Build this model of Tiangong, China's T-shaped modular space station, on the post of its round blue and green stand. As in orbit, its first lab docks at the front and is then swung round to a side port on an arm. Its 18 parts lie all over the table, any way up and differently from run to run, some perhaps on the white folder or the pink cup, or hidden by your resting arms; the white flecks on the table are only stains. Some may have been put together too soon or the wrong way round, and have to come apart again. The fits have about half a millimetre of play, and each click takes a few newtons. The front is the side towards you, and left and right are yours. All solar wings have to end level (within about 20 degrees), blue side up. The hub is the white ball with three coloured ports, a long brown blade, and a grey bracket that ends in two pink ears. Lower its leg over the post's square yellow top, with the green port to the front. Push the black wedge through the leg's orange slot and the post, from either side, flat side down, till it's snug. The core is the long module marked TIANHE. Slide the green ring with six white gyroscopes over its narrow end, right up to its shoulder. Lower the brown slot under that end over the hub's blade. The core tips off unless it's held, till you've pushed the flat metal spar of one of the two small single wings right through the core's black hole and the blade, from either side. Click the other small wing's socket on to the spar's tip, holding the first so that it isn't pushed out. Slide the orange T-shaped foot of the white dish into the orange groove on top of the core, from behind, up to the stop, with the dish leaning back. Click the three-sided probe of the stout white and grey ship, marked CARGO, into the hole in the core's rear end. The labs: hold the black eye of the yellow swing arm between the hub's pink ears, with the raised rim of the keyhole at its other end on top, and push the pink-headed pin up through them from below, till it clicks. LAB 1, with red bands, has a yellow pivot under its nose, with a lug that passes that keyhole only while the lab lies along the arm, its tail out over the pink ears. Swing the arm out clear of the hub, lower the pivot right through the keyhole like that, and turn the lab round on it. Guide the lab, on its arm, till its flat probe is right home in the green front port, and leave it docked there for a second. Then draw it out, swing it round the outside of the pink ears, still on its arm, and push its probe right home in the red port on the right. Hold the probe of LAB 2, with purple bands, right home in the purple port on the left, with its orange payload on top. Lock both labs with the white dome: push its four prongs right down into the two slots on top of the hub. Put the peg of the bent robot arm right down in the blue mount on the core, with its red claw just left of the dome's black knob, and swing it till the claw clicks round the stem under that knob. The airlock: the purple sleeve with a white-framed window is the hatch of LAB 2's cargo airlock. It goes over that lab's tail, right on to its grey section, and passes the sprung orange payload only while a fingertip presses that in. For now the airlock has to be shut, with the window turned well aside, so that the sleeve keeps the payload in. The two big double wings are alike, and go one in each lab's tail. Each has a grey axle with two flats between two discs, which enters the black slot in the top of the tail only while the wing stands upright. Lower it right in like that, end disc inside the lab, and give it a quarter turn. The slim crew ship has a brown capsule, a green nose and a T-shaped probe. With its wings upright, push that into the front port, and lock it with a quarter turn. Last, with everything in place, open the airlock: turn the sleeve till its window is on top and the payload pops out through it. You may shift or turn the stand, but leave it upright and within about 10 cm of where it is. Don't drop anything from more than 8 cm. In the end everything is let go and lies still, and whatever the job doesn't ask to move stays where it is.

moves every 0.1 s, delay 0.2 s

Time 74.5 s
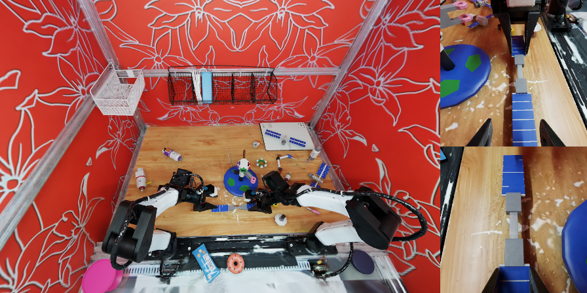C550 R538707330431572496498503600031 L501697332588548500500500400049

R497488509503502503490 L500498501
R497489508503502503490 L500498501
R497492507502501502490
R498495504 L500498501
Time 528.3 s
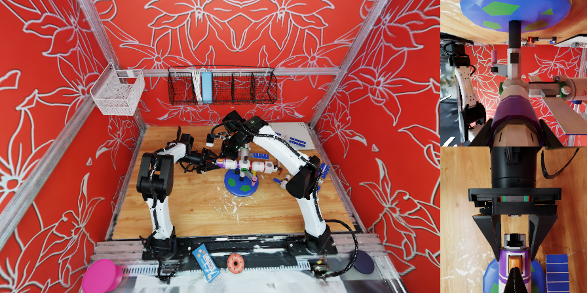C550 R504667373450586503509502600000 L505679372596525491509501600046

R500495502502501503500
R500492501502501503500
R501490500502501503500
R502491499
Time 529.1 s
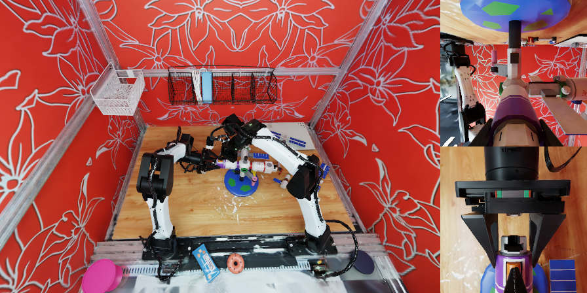C550 R504671373449586503509501600000 L505679372596525491509501600046

hold
hold
hold
hold
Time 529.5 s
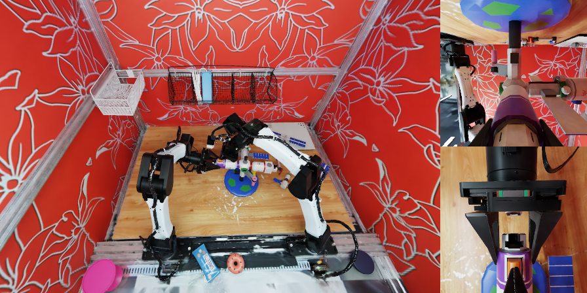C550 R505670373449586504510501600000 L505679372596525491509501600046

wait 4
R499501500
R499503499
R499505500
R499505500
R499506500
R499508500
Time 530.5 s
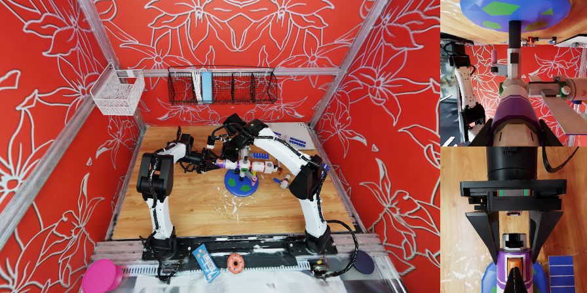C550 R505670373448586504510501600000 L505679372596525491509501600046

R498509499500499499500
R497509498
R497509498
R498509498
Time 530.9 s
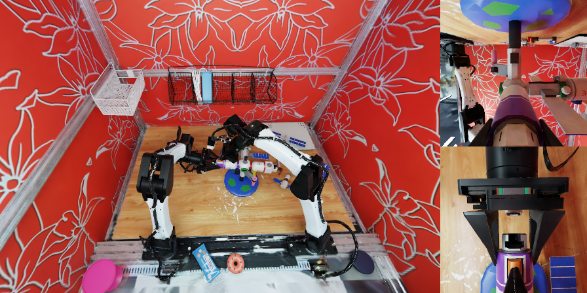C550 R505671373448585504510501600000 L505679372596525491509501600046

R498508499
R498506499
R498505499
R499505499
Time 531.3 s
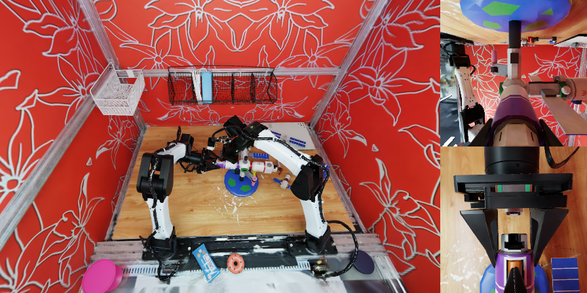C550 R505672373448585504510501600000 L505679372596525491509501600046

R499505500
R499505499
R499505500
R499505500
R499505500
R499505500
R499505500
R499505500
R499504499
R499504500
R500505500
R500504500
R500504500
R500504500
R500504500
R500504500
R500503500
R500502500
hold
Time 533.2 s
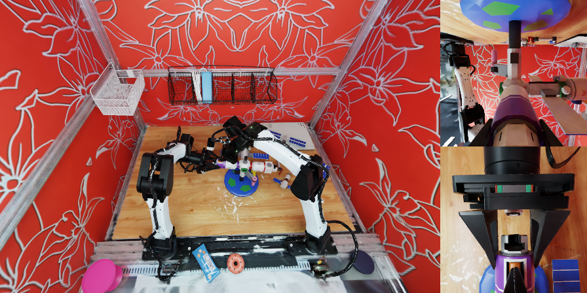C550 R504673373448586504510501600000 L505679372596525491509501600046

hold
L500500500505500500490
L500500500510500499490
R501501499 L500500501515499498490
L500499502518499498490
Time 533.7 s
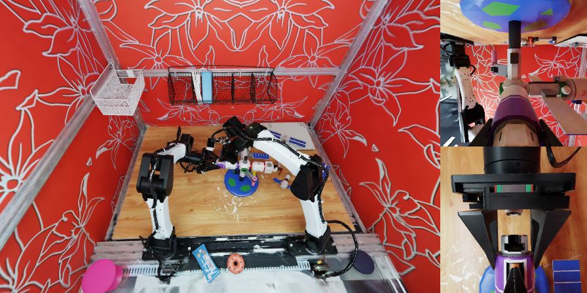C550 R504673373448586504510501600000 L505679372597525492509499600046

R501501498 L500499503521499498490
R501501498 L500499503523499498490
R501501497 L500499503525499497490
R502501497 L501498504526499497490
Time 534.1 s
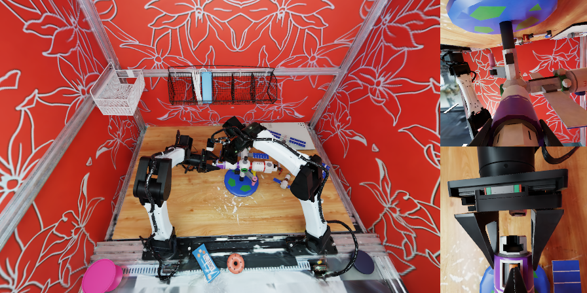C550 R504673372449586504509501600000 L504679372597524497508483598046

R503501499 L501498505520500498490
R504501500 L501498504513500499490
R504500501 L501498504508500500490
R505500500 L501498503507500500490
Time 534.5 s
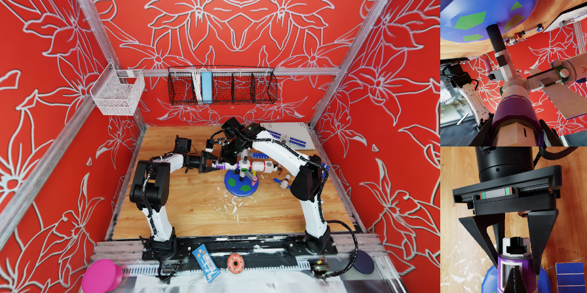C550 R503674371448586503508501600000 L504679372597522502506465593046

R505500500 L501498503506500500490
R505500500 L501498502505500500490
R505500500 L501498502505500500490
R505500500 L500498502504500500490
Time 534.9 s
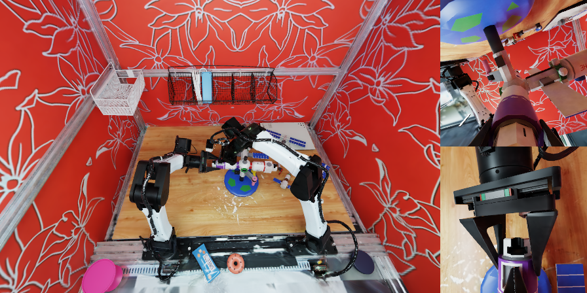C550 R503674372448585504508501600000 L504679372598522503506462592046

R505500499 L501498502503500500490
R505500499 L501498501
R505500499 L500498501
R505500499 L500498501
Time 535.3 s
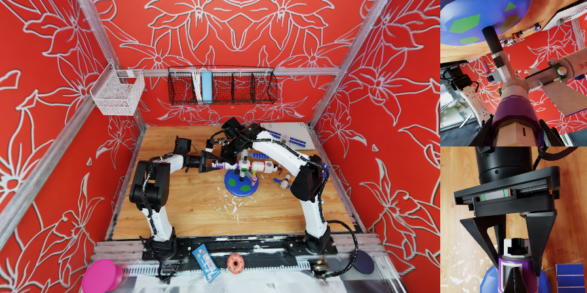C550 R503674372448585504508500600000 L504679372598522503506461592046

R505500499
R505500499
R505500499
R505500499
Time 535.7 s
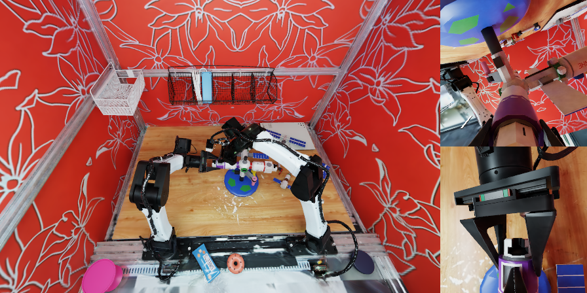C550 R503674372448585504508500600000 L504679372597522503506460591046

R504501498
R503501497
R503501498
R503501498
R502500499
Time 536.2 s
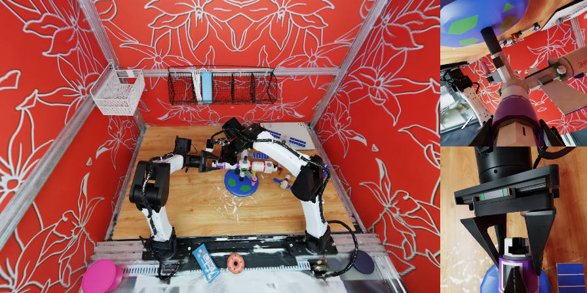C550 R503674372448585505509500600000 L504679372597522503506459591046

R498496499500499501500
R495493499501499502500
R495488498
R496483497
R496477497 L500499501506500499490
R493474497501499503500 L500500501511500499490
R491473498502499504500 L500501501514500498490
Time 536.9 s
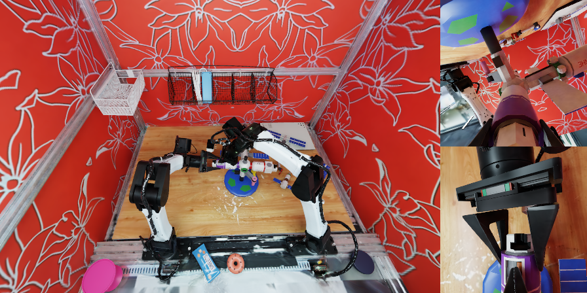C550 R505673371450586504510501600000 L505679372597522503506458591046

R487477501503498506500 L500501500512500498490
R485482501503498506500 L500501501513500498490
R484483502503498506500 L500501501513500498490
R482480503504498507500 L500501501515500498490
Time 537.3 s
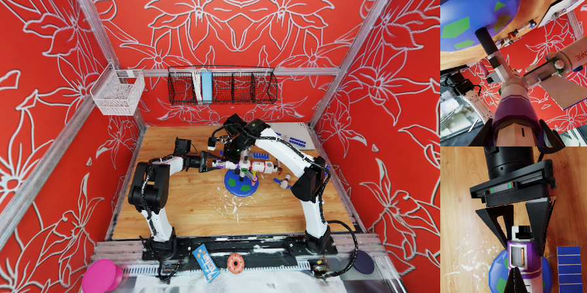C550 R507668369452588503511502599000 L505679372598521505506450587046

R481479503504498508500 L500501501516499498490
R482483504504498508500 L500501501514499499490
R482486505504498508500 L500501501518499498490
R482488506504498508500 L500501501522499497490
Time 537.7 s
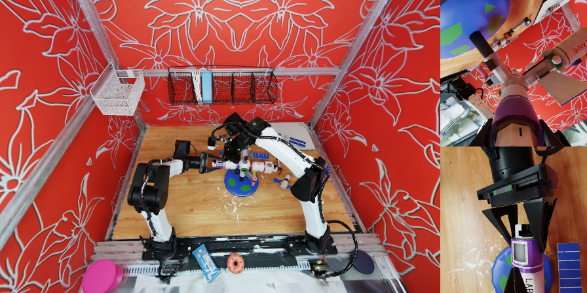C550 R507666368453588503511503599000 L505679372598519508505441581046

R482488506504497508500 L500501501527499497490
R482488506504497508500 L500500502529499497490
R482487506504497508500 L500500502530499497490
R483489506504497507500 L500500502532499496490
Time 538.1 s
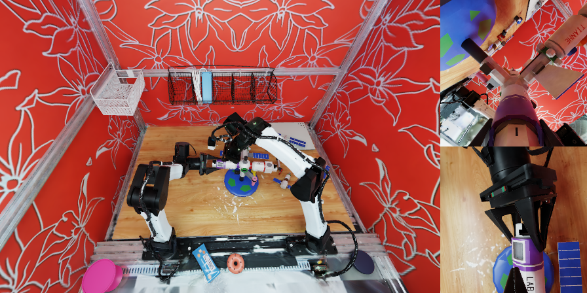C550 R507665367453588503511503599000 L505679372598515512503427569046

R486491504503498507500 L500500502533499496490
R490494502502498505500 L500500503534499496490
R494497501501499503500 L500500503534499496490
R498499500 L500500503535499496490
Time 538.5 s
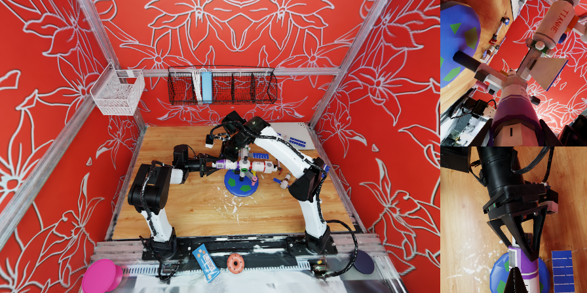C550 R504663369449586505510500600000 L504679372598510516501413549046

L500500503535498496490
L500500502535498496490
L500500501527498497490
L500500501519498498490
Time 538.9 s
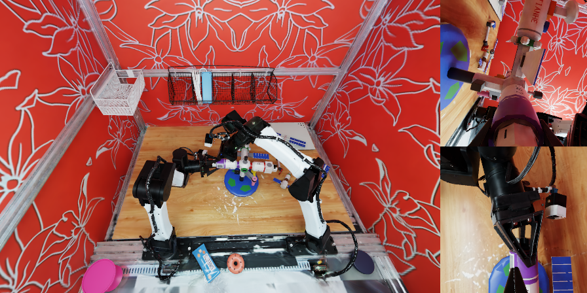C550 R502662369447585505509500600000 L505679372599502517498403523046

L500500500512497498490
L499501501509497499490
L500501501508497499490
L500501501508498499490
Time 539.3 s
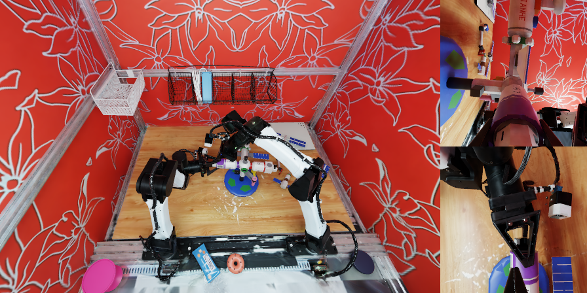C550 R502662369447585505509500600000 L505679373599499517497401511046

L500501501507498499490
L500500501505498499490
L500500501503498500490
hold
